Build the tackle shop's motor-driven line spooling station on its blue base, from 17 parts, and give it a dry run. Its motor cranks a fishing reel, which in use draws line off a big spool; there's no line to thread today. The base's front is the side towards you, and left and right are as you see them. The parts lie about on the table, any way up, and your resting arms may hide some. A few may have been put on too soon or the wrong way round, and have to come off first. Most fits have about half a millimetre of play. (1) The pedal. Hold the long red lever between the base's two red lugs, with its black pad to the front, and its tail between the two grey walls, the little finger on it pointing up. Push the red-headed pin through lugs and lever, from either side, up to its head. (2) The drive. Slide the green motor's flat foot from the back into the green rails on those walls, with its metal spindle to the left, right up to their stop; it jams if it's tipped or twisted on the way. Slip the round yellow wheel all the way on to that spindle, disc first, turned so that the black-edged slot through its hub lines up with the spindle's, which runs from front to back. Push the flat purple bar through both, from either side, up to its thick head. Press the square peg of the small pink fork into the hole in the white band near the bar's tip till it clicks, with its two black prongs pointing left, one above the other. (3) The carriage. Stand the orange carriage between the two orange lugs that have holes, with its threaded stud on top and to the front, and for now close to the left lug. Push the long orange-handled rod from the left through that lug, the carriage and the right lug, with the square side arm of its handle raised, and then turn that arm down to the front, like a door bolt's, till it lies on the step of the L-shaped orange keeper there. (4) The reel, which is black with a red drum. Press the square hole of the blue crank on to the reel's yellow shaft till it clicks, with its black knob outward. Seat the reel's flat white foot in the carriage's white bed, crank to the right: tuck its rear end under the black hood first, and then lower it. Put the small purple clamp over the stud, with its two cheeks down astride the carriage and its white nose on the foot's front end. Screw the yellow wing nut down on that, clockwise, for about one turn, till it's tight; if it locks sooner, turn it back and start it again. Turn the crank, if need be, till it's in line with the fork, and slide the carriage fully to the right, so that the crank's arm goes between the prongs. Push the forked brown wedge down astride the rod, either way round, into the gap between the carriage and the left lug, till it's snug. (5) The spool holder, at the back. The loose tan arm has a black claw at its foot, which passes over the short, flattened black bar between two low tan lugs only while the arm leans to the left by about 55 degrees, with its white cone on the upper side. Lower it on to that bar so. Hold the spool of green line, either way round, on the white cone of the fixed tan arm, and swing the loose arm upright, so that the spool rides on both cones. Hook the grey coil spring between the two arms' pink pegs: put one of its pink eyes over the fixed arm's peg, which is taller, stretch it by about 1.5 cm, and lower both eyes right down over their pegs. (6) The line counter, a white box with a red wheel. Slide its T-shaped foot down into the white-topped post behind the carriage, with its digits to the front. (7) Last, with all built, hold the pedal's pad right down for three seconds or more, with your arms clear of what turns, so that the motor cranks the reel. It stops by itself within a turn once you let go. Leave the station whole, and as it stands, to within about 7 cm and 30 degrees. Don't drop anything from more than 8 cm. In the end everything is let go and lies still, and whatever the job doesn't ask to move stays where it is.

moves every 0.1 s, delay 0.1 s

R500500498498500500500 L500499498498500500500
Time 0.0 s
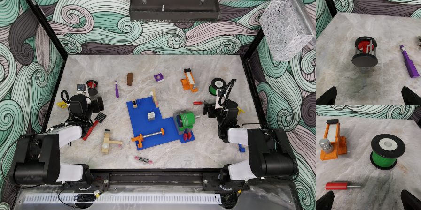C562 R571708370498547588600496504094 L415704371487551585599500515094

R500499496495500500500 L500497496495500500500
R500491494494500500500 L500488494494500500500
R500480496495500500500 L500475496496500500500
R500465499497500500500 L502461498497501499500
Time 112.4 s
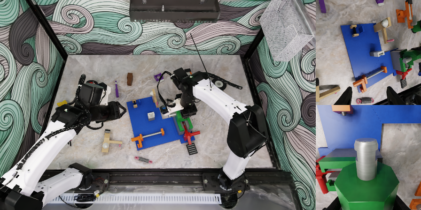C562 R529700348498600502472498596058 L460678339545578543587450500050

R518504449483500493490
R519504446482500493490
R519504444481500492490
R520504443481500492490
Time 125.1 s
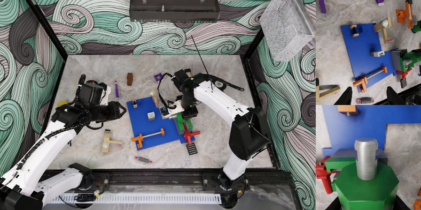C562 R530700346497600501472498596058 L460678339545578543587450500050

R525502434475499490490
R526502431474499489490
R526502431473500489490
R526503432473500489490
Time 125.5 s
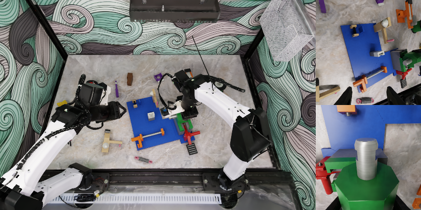C562 R530700346497600503472496596058 L460678339545578543587450500050

R526503432473499489490
R526503432472499489490
R526503432472499489490
R526502432472500489490
R526503432472500489490
R526503432472500489490
R526503432472499489490
R526503432472499489490
R526503432472500489490
R526503432472500489490
R526503432472500489490
R500500500500500500490
hold
R501500497
R501500495
R503501492495500498490
R504501488493500498490
R506502484490500497490
R508502480488500496490
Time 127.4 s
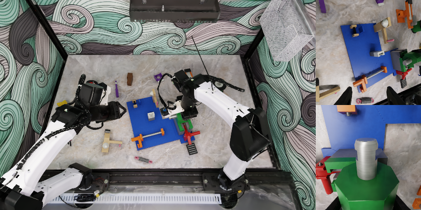C562 R530700346498600502472497596058 L460678339545578543587450500050

R508502479488500496490
R509502474488499496490
R510502470487499496490
R511502467487499496490
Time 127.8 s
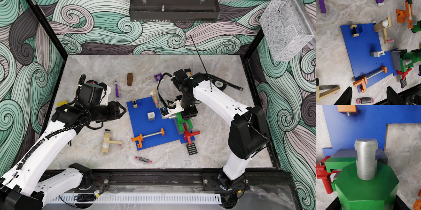C562 R530700346498600500472499596058 L460678339545578543587450500050

R513502463486499495490
R514502461485500495490
R515503458484500495490
R516503455484500494490
R518502452482500494490
R519502449481500493490
R519502447481500493490
R520502445480500492490
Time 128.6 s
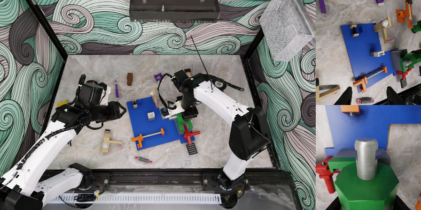C562 R530700345498600499472500596058 L460678339545578543587450500050

R521502443479500492490
R522502443479500491490
R523502440478500491490
R524502438477500490490
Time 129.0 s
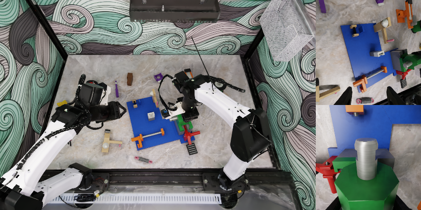C562 R531700343498600499472500596058 L460678339545578543587450500050

R525501436476500490490
R526501434475500489490
R527501432474500489490
R528501430472500489490
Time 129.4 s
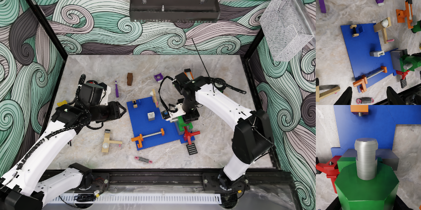C562 R531700342498600499471500596058 L460678339545578543587450500050

R527500432473501489490
R528500430472501488490
R528500431472501488490
R528500431472501488490
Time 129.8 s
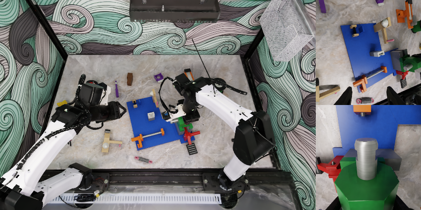C562 R531700341498600499471500596058 L460678339545578543587450500050

R528500432472501488490
R528500432472501488490
R528500432472501488490
R528500432472501488490
R528500432472501488490
R528500432472501488490
R527500433472501488490
R527500433472501488490
R528500433472501488490
R527500433472501488490
R527500434472500488490
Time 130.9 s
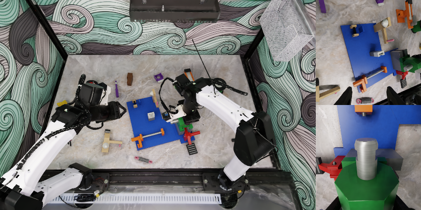C562 R531700340498600499472500596058 L460678339545578543587450500050

R528500432471500488490
R528500432471500488490
R528500433471500488490
R529500430470499488490
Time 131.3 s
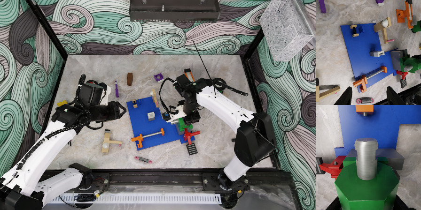C562 R532700340498600499472500596058 L460678339545578543587450500050

R528500431470499488490
R528500431470499487490
R528500432470500487490
R528500432470500487490
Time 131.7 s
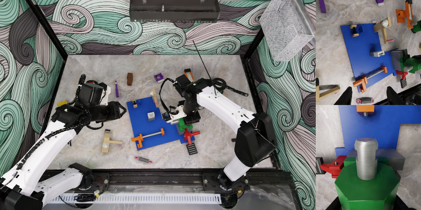C562 R532700339498600499472500596058 L460678339545578543587450500050

R528500432470499487490
R528500432470499487490
R528500432470500487490
R528500432470500487490
R528500432470499487490
R528500432470499488490
R528500432470500488490
R528500432470500487490
R528500432470500487490
R500500500500500500490
hold
R500500498
R502500496
R505501488495500498490
R509502479492500496490
R512502471489500495490
R515502463486500494490
R519502455482500492490
R521502451480500491490
R523502446477500490490
R523501445477500490490
R525501441475500489490
R526501438474500489490
R527501435473500488490
R529500433471500488490
R529500433471500488490
R528500433471500488490
R528500433471500488490
R528500433471500488490
R528500433471500488490
R529500433471500488490
R529500433471500488490
R528500433471500488490
R530500430470500487490
R530500430470500487490
R530500430470500487490
R530500430470500487490
R530500431470499487490
R530500431470499487490
R530500431470500487490
R530500431470500487490
R529500432471500487490
